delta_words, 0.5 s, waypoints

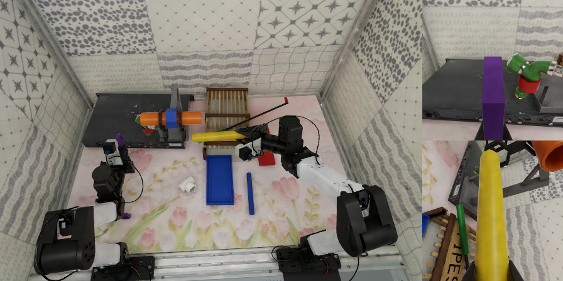R 82 709 509, -83 26 48, -2 -90 44, 30. L -335 770 498, -3 10 99, 100 0 3, 10. Camera 928, -2 82 57, 100 2 0

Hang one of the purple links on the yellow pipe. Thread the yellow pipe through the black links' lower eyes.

R right 2 up 6 away 9 tipaway 1 cw 2 close 30 L right 4 up 24 tipaway 5 cw 1 tipleft 1 close 10
